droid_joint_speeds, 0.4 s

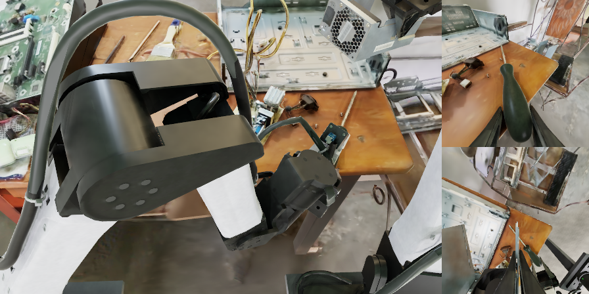R joints -8 115 113 -82 13 57, 398 -326 183, 8 -24 -97, -91 -40 2, 3. L joints -69 127 48 52 -22 -11, 239 -207 13, 65 -64 -41, -70 -72 1, 39. Camera -82 -1 542, 57 -4 -82, -4 -100 2

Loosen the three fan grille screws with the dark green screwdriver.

[0.00, 0.00, 0.00, 0.00, 0.00, 0.00, 1.00, 0.10, -0.04, -0.05, 0.06, 0.20, 0.10, 0.58]
